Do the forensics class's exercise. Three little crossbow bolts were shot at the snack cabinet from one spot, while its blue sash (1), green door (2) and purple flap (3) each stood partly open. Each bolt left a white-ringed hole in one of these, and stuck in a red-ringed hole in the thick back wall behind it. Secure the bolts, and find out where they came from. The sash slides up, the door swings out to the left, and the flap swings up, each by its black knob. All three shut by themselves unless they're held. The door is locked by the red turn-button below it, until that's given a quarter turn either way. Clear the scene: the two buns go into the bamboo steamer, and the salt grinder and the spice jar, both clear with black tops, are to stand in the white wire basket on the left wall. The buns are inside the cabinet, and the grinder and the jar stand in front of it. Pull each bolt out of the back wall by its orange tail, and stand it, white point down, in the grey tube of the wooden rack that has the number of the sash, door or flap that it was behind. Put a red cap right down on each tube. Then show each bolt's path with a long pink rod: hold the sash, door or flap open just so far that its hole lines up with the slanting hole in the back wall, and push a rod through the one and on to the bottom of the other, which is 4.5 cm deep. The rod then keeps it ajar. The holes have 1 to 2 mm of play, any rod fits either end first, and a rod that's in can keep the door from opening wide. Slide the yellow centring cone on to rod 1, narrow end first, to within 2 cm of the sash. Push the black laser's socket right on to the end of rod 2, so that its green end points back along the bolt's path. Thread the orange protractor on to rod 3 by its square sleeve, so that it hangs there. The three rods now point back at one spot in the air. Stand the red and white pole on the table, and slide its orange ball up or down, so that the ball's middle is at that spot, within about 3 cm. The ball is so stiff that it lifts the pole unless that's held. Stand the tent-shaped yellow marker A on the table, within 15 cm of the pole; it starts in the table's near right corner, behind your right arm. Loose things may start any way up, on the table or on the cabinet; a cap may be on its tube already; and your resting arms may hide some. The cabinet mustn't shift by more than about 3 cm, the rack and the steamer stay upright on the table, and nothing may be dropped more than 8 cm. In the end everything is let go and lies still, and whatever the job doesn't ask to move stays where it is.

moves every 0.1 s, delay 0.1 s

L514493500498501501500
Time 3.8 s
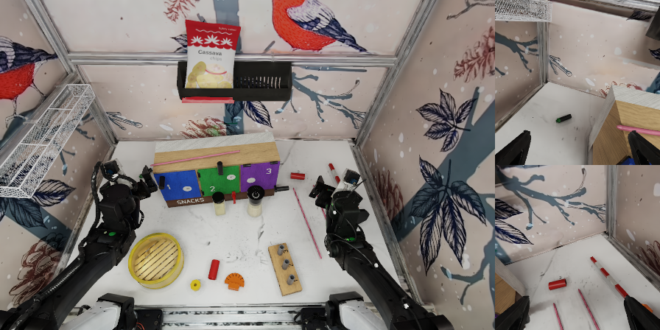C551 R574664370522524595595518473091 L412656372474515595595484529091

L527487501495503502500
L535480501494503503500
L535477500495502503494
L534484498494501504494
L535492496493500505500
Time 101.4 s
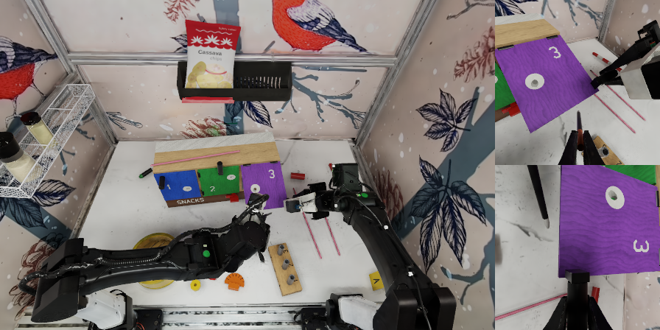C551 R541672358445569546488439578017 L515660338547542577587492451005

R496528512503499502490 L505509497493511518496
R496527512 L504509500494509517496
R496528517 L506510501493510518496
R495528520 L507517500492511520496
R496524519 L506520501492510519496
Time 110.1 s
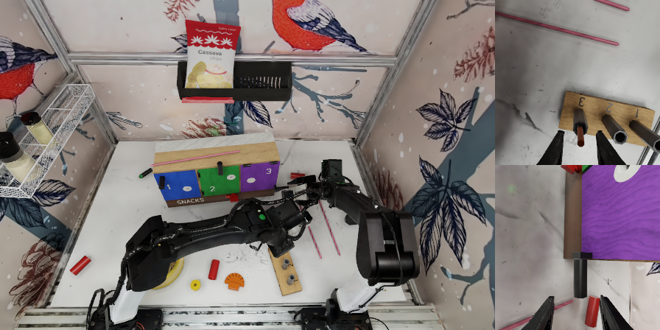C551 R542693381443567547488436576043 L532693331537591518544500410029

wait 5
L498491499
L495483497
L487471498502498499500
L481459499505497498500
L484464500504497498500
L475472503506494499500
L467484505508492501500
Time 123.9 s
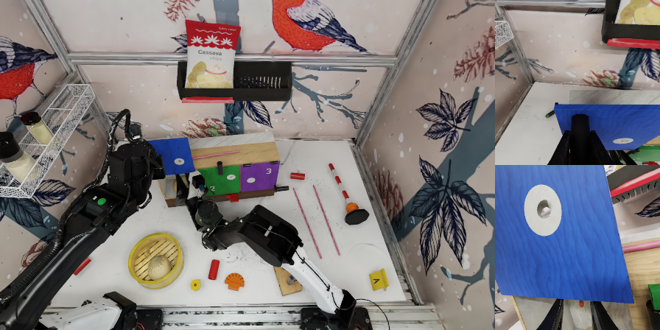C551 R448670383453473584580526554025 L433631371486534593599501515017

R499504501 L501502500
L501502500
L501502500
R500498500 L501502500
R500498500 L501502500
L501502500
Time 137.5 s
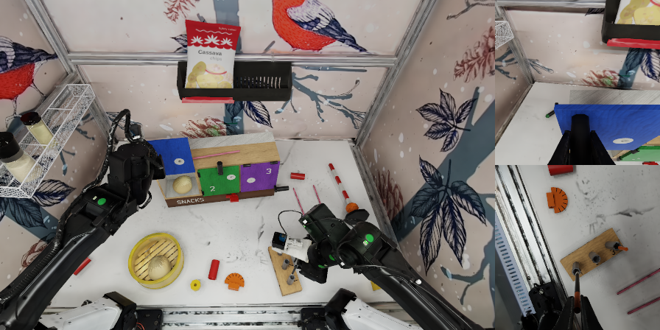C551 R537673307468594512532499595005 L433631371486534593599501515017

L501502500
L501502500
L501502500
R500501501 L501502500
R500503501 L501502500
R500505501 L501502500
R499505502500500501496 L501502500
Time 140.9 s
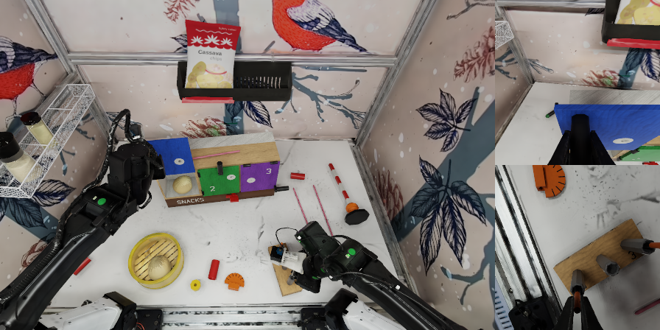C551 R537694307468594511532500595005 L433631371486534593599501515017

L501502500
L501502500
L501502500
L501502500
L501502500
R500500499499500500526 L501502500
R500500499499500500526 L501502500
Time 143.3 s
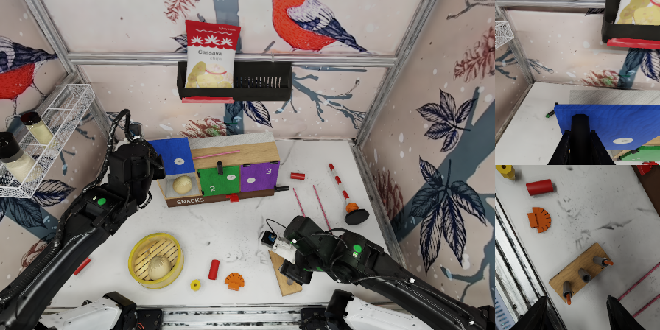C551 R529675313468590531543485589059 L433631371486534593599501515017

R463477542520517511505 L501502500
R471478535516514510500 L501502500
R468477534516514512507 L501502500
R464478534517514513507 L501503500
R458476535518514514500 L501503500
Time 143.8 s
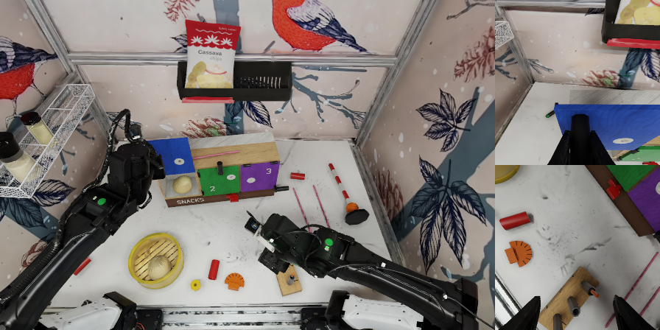C551 R518674323470583546554475580071 L433631371486534593599501515017

R466478530516512513500 L501502500
R465476530516513514506 L501502500
R463475530517513515506 L501502500
R456476532517513516500 L501502500
R465478527515512514500 L501502500
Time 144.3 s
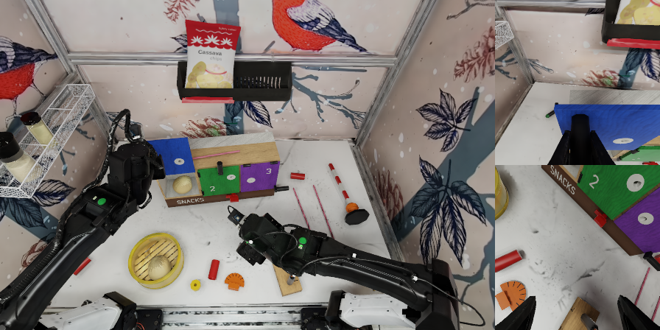C551 R505674331469574559563470571078 L433631371486534593599501515017

R465475527515512516506 L501502500
R462473527516513517506 L501502500
R455474529517513518500 L501502500
R465477523515511516500 L501502500
R466477523515512517500 L501502500
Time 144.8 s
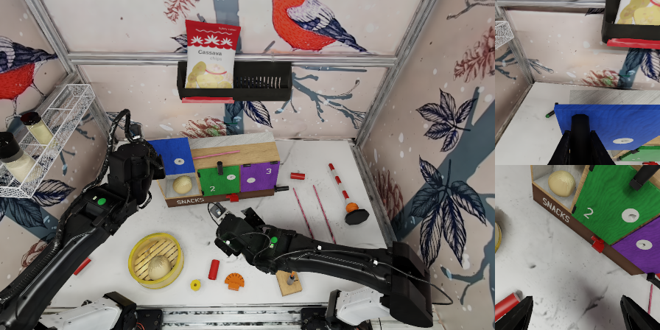C551 R491674339468564570572468562084 L433631371486534593599501515017

R463475524516513519500 L501502500
R457478525516514520500 L501502500
R454482524516514521500 L501502500
R456481524517515522500 L501502500
R458479523517515523500 L501503500
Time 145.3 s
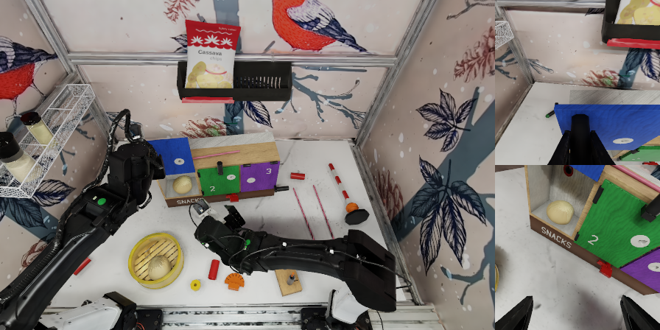C551 R477676346468550580581469551084 L433631371486534593599501515017

R459483522516516523500 L501502500
R461487520516516524500 L501502500
R465489518515515523500 L501502500
R468495516515516523500 L501502500
R470499515514516524500 L501502500
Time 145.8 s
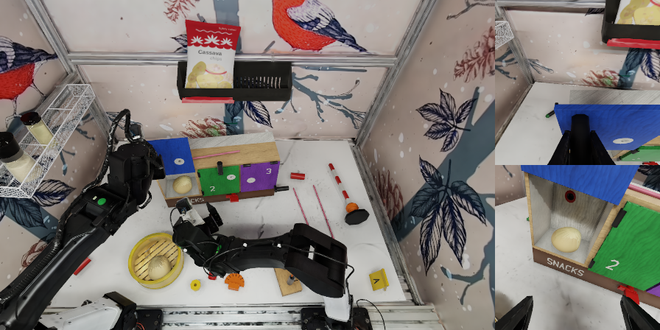C551 R461681354472533590590477537084 L433631371486534593599501515017

R471501514514516524500 L501502500
R476504516512515522500 L501502500
R481502517511513520500 L501502500
R486499517510512518500 L501503500
R491497515508511515500 L501502500
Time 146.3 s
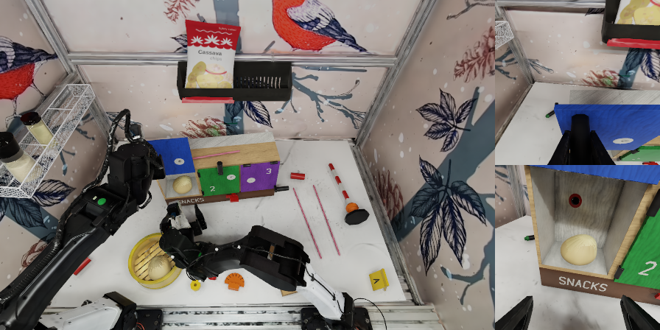C551 R449690360478518596596489524084 L433631371486534593599501515017

R495495514506509512500 L501502500
R500494515505507509500 L501502500
R504494516504506506500 L501502500
R504496514503506505500 L501502500
R502497512502505504500 L501502500
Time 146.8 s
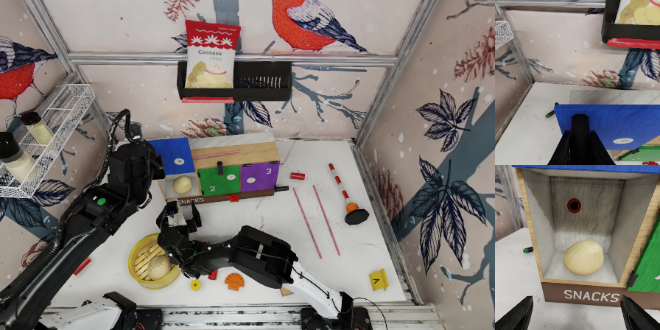C551 R446691365482512598598496519084 L433631371486534593599501515017

R500499509502504504500 L501502500
R500500509502503504500 L501502500
R500501509501503503500 L501503500
R500500507501502503500 L501502500
R500498504501502503500 L501502500
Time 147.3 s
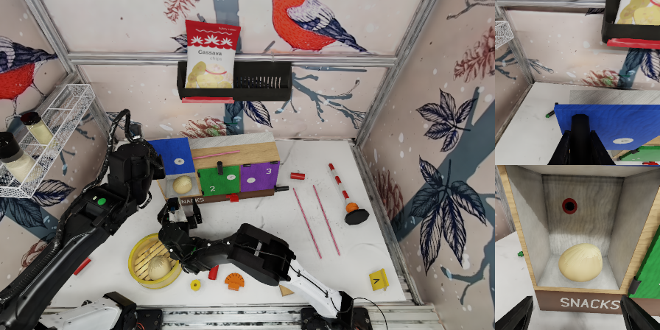C551 R446691369484511598599497517084 L433631371486534593599501515017

R500499501501502503500 L501502500
R500499500501502503500 L501503500
R500499500501502503500 L501502500
R500499500501502503500 L501502500
R499499500501502503500 L501503500
R500498500501501502500 L501503500
R501498500 L501502500
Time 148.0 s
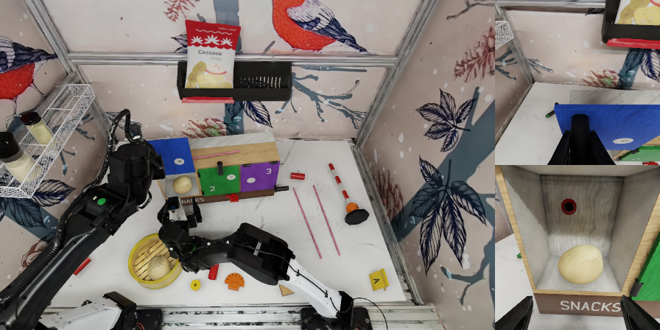C551 R446692369484510598599498517084 L433631371486534593599501515017

R502498500 L501502500
R502499500 L501503500
L501502500
L501503500
L501502500
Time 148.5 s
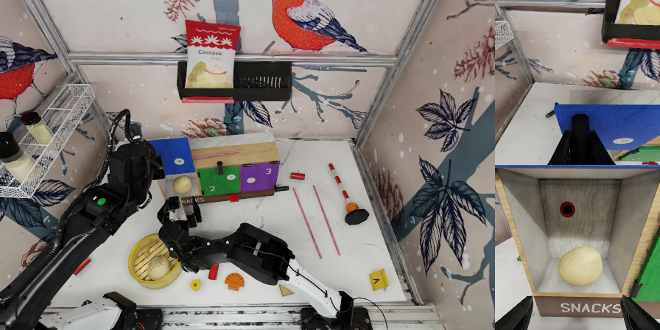C551 R446691369484509598599499516084 L433631371486534593599501515017

L501502500
R499504511502500500500 L501502500
R497508522503500500500 L501502500
R496509530503500500500 L501503500
R495507533 L501502500
R494501530 L501503500
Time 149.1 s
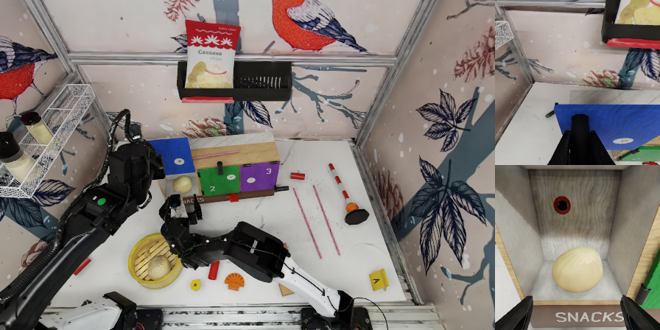C551 R446694375488507599599500513084 L433631371486534593599501515017

R491499524502497500500 L501502500
R491500514501496499500 L501502500
R491502512500496498500 L501502500
R492502511500496498500 L501503500
R492501513500496498500 L501503500
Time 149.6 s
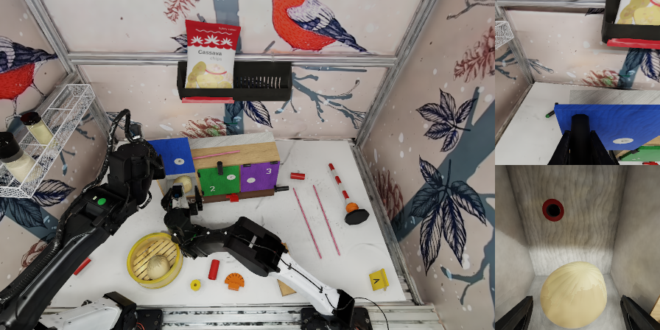C551 R446693384488505599599502512084 L433631371486534593599501515017

R494503510499497497500 L501503500
R495505510499497496500 L501502500
R494506509499497496500 L501502500
R493506509499497497500 L501503500
R494506510499497497500 L501502500
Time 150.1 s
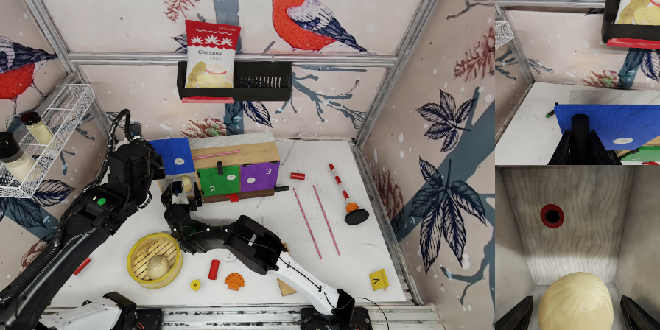C551 R445693387488504599599502512084 L433631371486534593599501515017

R495505509498497497500 L501502500
R495504506498497497500 L501502500
R495504504499497497500 L501503500
R495504502499497497500 L501502500
R495504502499497497500 L501503500
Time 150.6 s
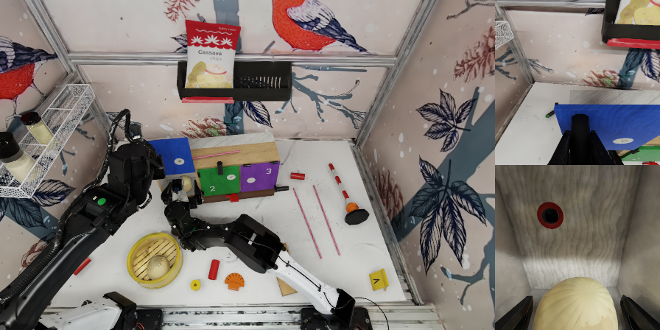C551 R445693389488505599599501512084 L433631371486534593599501515017

R495504502499497497495 L501502500
R495504502499497497495 L501502500
R497504501499497498492 L501503500
R498503501499498498492 L501502500
R499502501500499499492 L501502500
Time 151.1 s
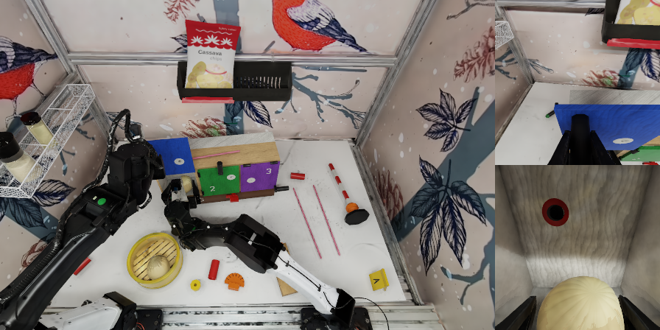C551 R443694390486505599599500514076 L433631371486534593599501515017

R500501500500500499492 L501503500
R500500499500500500492 L501502500
R500500499500500500492 L501503500
R500500499500500500492 L501502500
R500500499500500500492 L501502500
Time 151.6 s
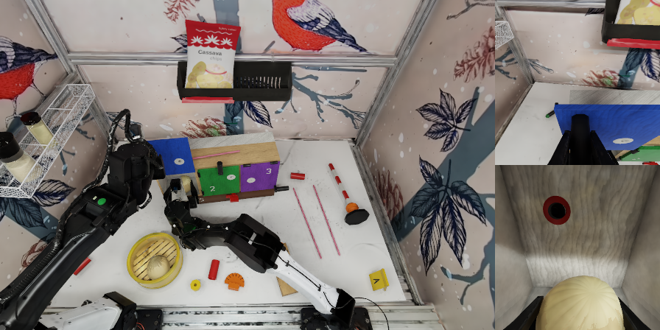C551 R443694390485506599599499515063 L433631371486534593599501515017

R500500499500500500495 L501502500
R500500499500500500495 L501503500
R500500500500500500506 L501502500
L501503500
L501502500
L501502500
L501502500
L501503500
L501502500
L501503500
L501503500
L501503500
L501502500
L501503500
L501502500
R501498494 L501503500
R502495488 L501503500
R504496481 L501503500
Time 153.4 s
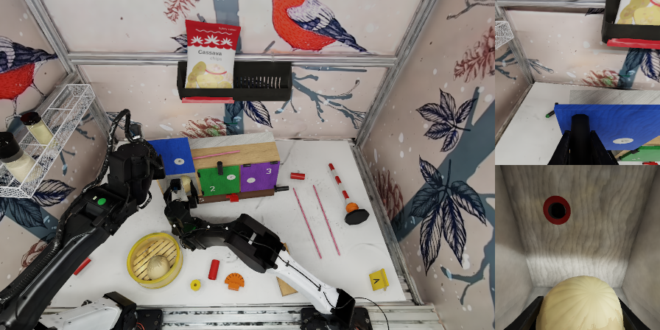C551 R443694390485506599599499515063 L433631371486534593599501515017

R505495475 L501502500
R504495469 L501502500
R504496466 L501503500
R504493463 L501502500
R504490462 L501502500
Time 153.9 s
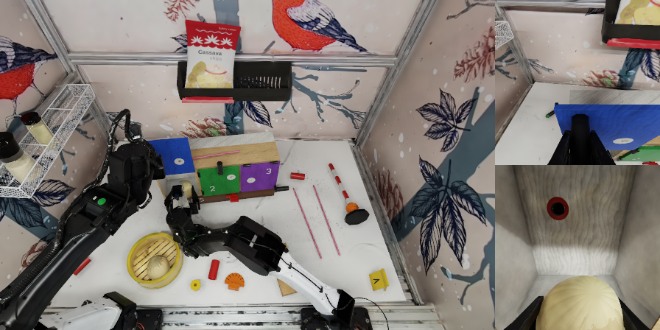C551 R445694381484505599599500516063 L433631371486534593599501515017

R505485458 L501502500
R506479455 L501502500
R512470453499497500500 L501502500
R518460453499493500500 L501502500
R522449460498487501500 L501502500
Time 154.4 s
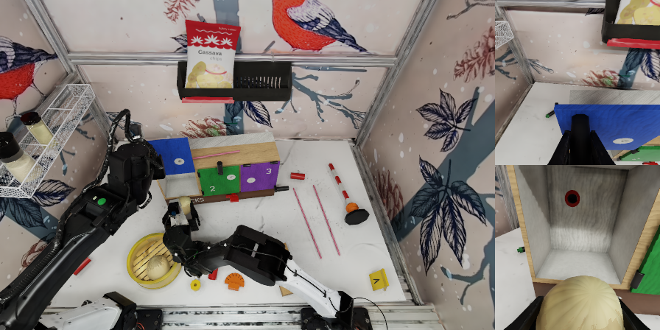C551 R447695366481509598598492520063 L433631371486534593599501515017

R518443465497482503500 L501502500
R506453467494479503500 L501503500
R496467465491477501500 L501502500
R482485464487477498500 L501503500
R476498463484478495500 L501502500
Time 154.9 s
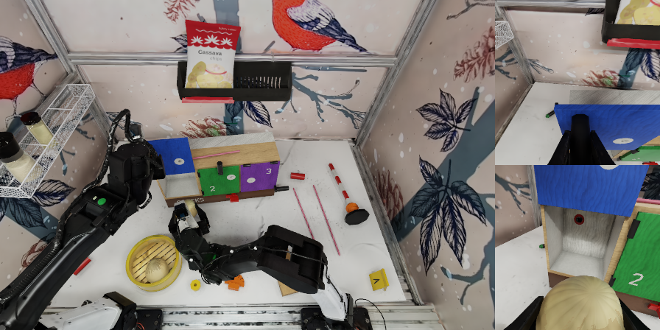C551 R453680354462516591591492540063 L433631371486534593599501515017

R470504466482480493500 L501502500
R466503468480482492500 L501502500
R462497470480485493500 L501502500
R460498469479487492500 L501503500
R473504475484491492500 L501502500
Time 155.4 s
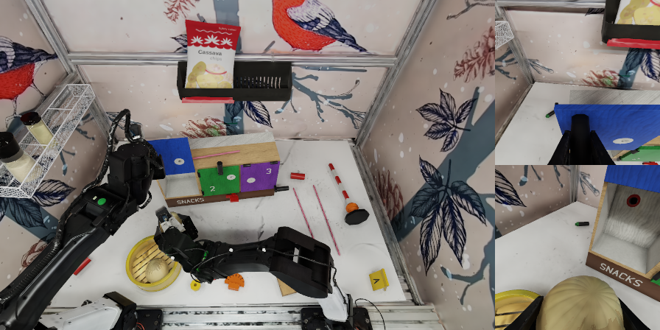C551 R440681343445538574579494562063 L433631371486534593599501515017

R476516474484492489500 L501502500
R480521475484493487500 L501503500
R477515476485494489500 L501502500
R485506481489496493500 L501503500
R493509485492497495500 L501502500
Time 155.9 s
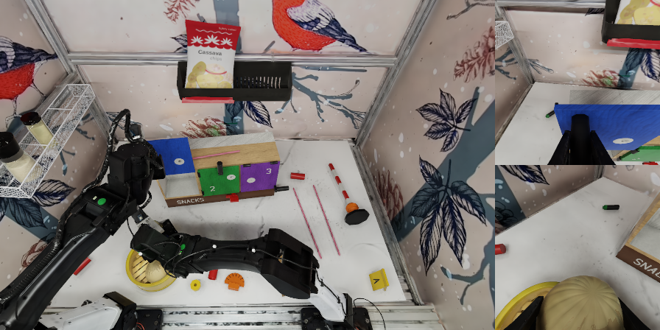C551 R428684336443557560571497570063 L433631371486534593599501515017

R497514489494499496500 L501502500
R496515492495499498500 L501502500
R494512493497500499500 L501503500
R494505494498500501500 L501503500
R493500494498500502500 L501502500
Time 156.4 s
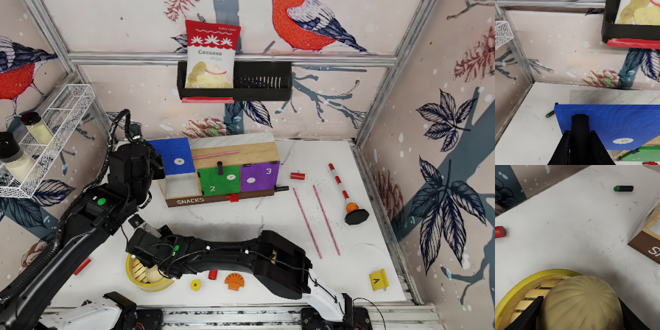C551 R427692333446565554569497572063 L433631371486534593599501515017

R492498494498500503500 L501503500
R491498494498500503500 L501502500
R492498495499500503500 L501502500
R493496495 L501503500
R494494495 L501503500
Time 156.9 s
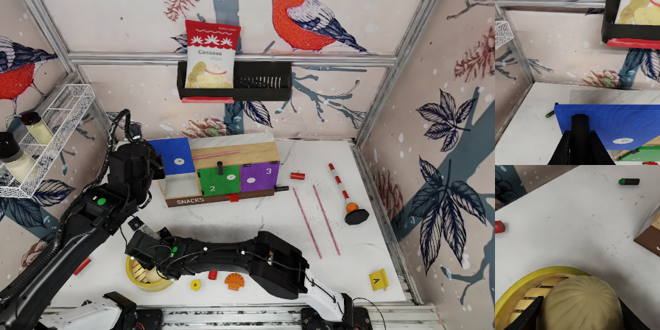C551 R426695332447566553569497573063 L433631371486534593599501515017

R494492496500500503500 L501503500
R494491496500500503500 L501502500
R494492497500500503500 L501502500
R495492497500501503500 L501502500
R496493497500501503500 L501503500
R497495498 L501503500
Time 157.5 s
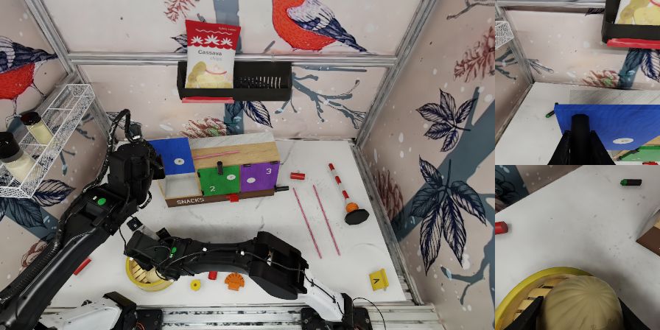C551 R425694331446566552568499573063 L433631371486534593599501515017

R499497500 L501502500
R500497502 L501503500
R500497503 L501502500
R500498503 L501503500
R500498502 L501503500
R500498502 L501502500
R501498502 L501503500
R500498502 L501503500
R500499502 L501503500
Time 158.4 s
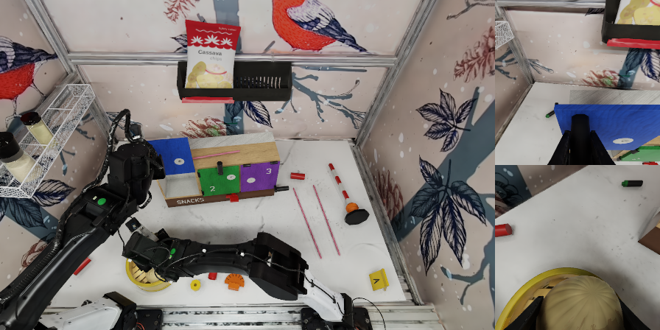C551 R425694331445565552569500573063 L433631371486534593599501515017

L501503500
L501503500
R498506496 L501502500
R495512492 L501502500
R495513492 L501502500
R497519492 L501502500
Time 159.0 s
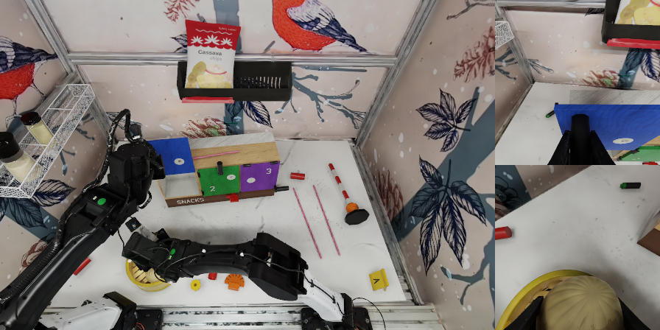C551 R424694330445564553569500572063 L433631371486534593599501515017

R499520494 L501503500
R500519496 L501503500
R502520496 L501502500
R503523496 L501502500
R504523496499499497500 L501502500
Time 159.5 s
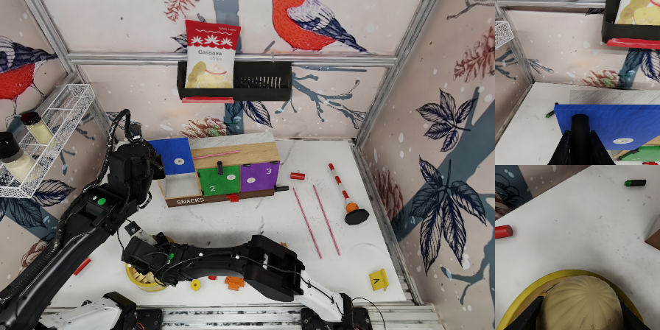C551 R422697330444563554569501572063 L433631371486534593599501515017

R504523496499499497500 L501503500
R504523496499499497500 L501502500
R504520496 L501503500
R504518496 L501503500
R504515496 L501502500
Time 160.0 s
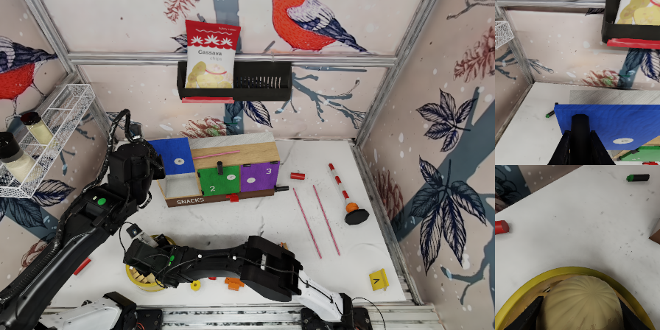C551 R422700330444563554569501572063 L433631371486534593599501515017

R504514496 L501503500
R505514496499499497500 L501503500
R505514496499499497500 L501502500
R504513496499499497500 L501502500
R503509496 L501503500
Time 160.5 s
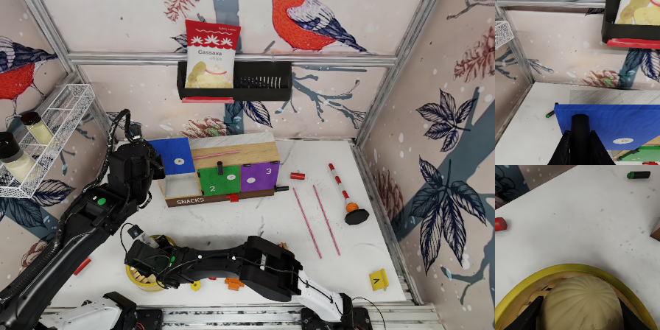C551 R423702330444564553569500572063 L433631371486534593599501515017

R501506497 L501502500
R501505497 L501503500
R501504497 L501502500
R501504498 L501503500
R501503498 L501502500
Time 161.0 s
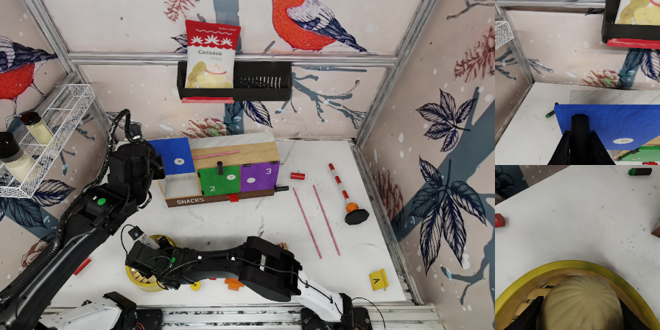C551 R423703329445564553569500572063 L433631371486534593599501515017

R501503499 L501503500
R501503499 L501503500
R501502499 L501502500
R501502499 L501503500
R501502500 L501503500
L501503500
R501501500500500500526 L501502500
R501501500500500500526 L501503500
R501501501500500500516 L501503500
R502501503 L501503500
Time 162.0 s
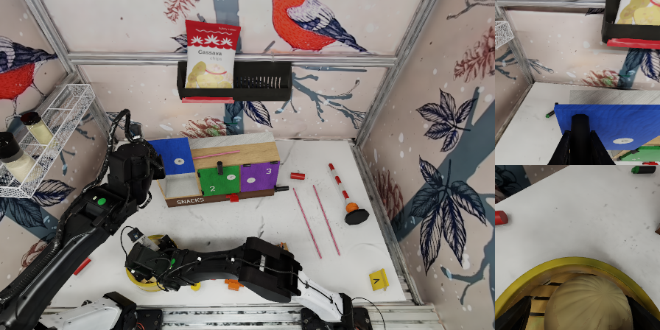C551 R423704328444564552568500573088 L433631371486534593599501515017

R502501503 L501502500
R501500502 L501502500
L501502500
L501503500
L501503500
L501502500
R501494500 L501503500
R501487500 L501503500
R501480500 L501503500
R501474500 L501503500
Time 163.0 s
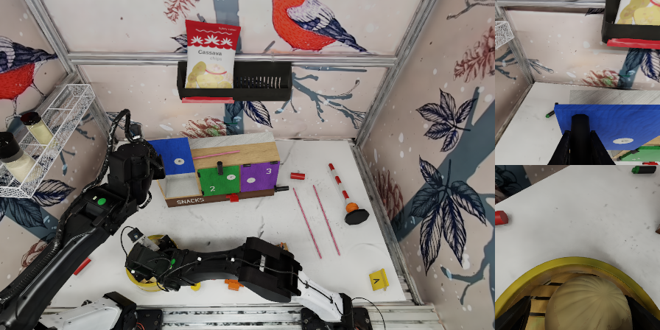C551 R423704328444565552568500573088 L433631371486534593599501515017

R500466500 L501503500
R499458501 L501502500
R497450501501500504500 L501503500
R495441501501500506500 L501503500
R500430496502500508500 L501503500
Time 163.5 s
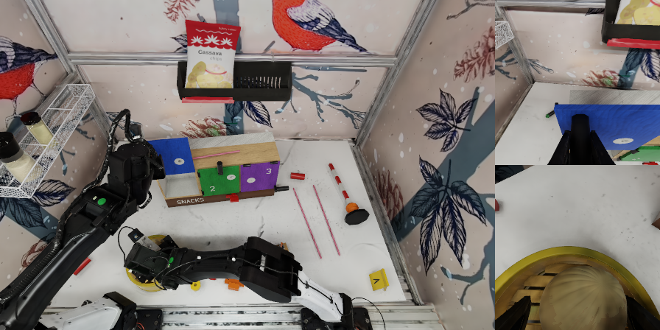C551 R426704327450570551568496573088 L433631371486534593599501515017

R505422491502501509500 L501503500
R517434486503501507492 L501502500
R526453480504501505492 L501503500
R526472481504501502500 L501502500
R527481484505502502492 L501503500
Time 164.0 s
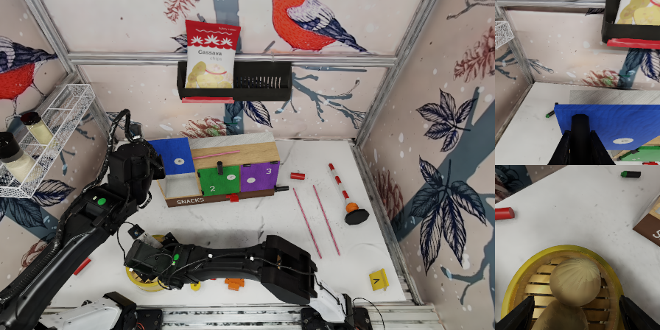C551 R434693322450571551567494574081 L433631371486534593599501515017

R528480487506503504492 L501503500
R526474491506504506500 L501502500
R527469494507505509489 L501514500
R530473497508505509489 L501526500
R535476498510506510494 L501538501
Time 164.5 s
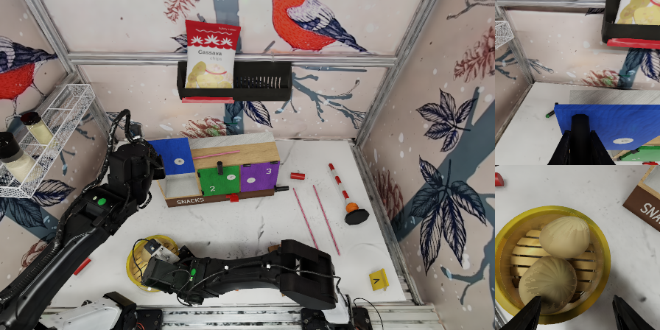C551 R447696317455571553567488573066 L433632371486534593599501515017

R533470503511507513486 L501541501
R530464507512508517486 L501541501
R529463511513509519493 L501540501
R516463510511508518500 L501529500
R514464513511508518487 L501529500
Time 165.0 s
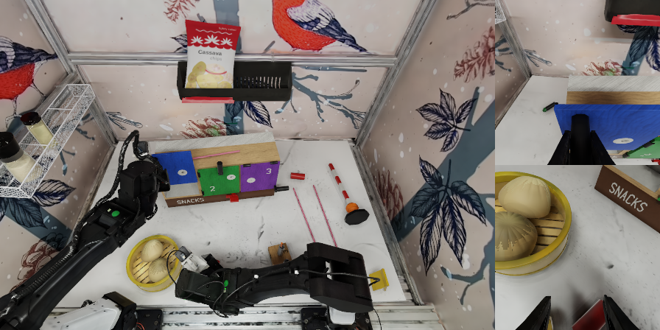C551 R467699317457566562570481569049 L434646371486534593599501515017

R516464516511508519487 L501531500
R528467519513510519493 L501538501
R518466517511508517500 L501529500
R515464522511509518489 L501525500
R517463527512510519489 L501523500
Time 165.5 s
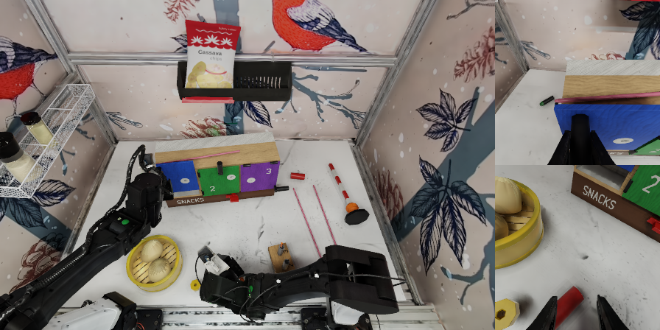C551 R478698320456556570576482563034 L434657371486534593599501515017

R527466531513511520494 L501527500
R518466524511509517500 L501520500
R513461527511508519500 L501516500
R512457530512509520500 L501513500
R521458537513510521500 L501514500
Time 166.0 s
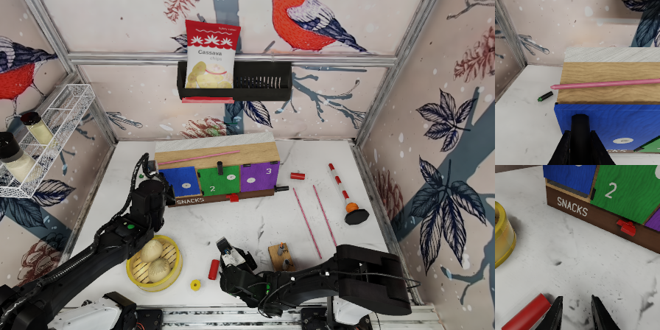C551 R489696328457545579583484554026 L434664371486534593599501515017

R513462527511508518500 L501511500
R511457527512506519500 L501507500500501499526
R510453530513506520500 L501504500500501499526
R516452535514507521500 L500503499500500499521
R509456527512505519500 L497506496
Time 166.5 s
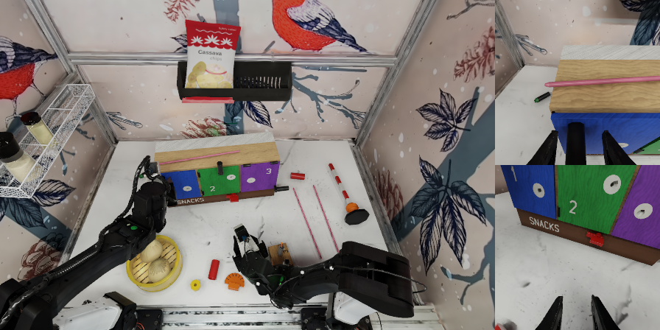C551 R499692339462532587590489543026 L435665372487532594599500514041

R499461514510501516500 L496508495497499500500
R492467505507498512500 L496509495496499500500
R492473502505498510500 L496509495496499500500
R493477502504499508500 L496509495497499500500
R494477502504499508500 L501501483496500500500
